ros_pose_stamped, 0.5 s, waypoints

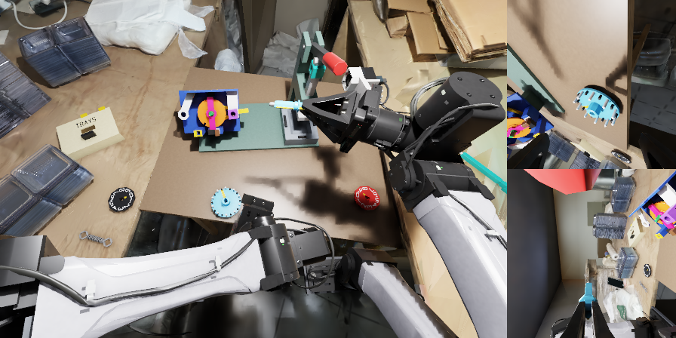R 265 -100 316, 41 91 -1, 0 -1 -100, 7. L 138 21 88, 56 18 -81, -80 37 -47, 87. Camera 32 10 599, 41 -4 -91, -6 -100 1
right_pose: {position: {x: 0.2651, y: -0.1000, z: 0.3162}, orientation: {x: -0.694, y: 0.147, z: -0.149, w: 0.689}}
right_gripper: {position: 0.0075}
left_pose: {position: {x: 0.1378, y: 0.0206, z: 0.0884}, orientation: {x: -0.552, y: 0.775, z: -0.095, w: 0.292}}
left_gripper: {position: 0.0867}

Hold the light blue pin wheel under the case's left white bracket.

right_pose: {position: {x: 0.2651, y: -0.1000, z: 0.3163}, orientation: {x: -0.694, y: 0.147, z: -0.149, w: 0.689}}
right_gripper: {position: 0.0000}
left_pose: {position: {x: 0.1338, y: 0.0494, z: 0.0778}, orientation: {x: -0.356, y: 0.838, z: 0.005, w: 0.413}}
